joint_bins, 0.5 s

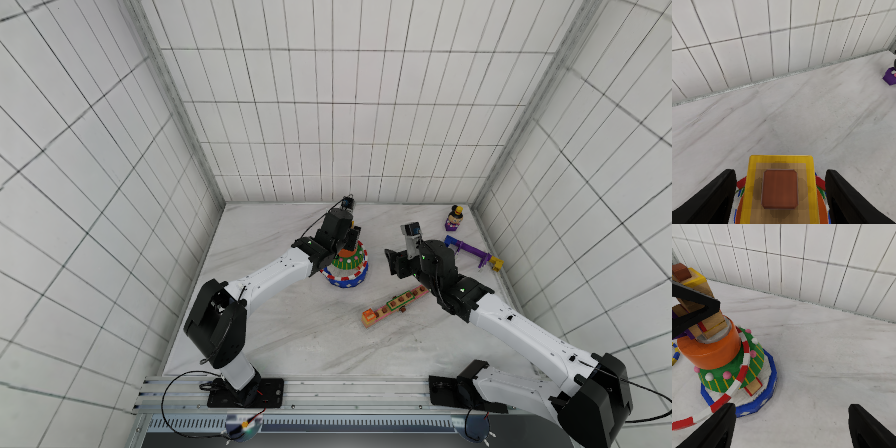R joints 41 64 48 -10 14 6, 327 -123 248, 85 31 -43, 34 -94 0, 73. L joints -39 95 75 -12 -16 -9, 410 24 245, 81 -31 -50, -37 -93 -1, 56. Camera -129 61 893, 65 0 -76, 0 -100 0

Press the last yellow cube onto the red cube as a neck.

128 128 128 128 128 128 202 127 128 128 128 127 127 142
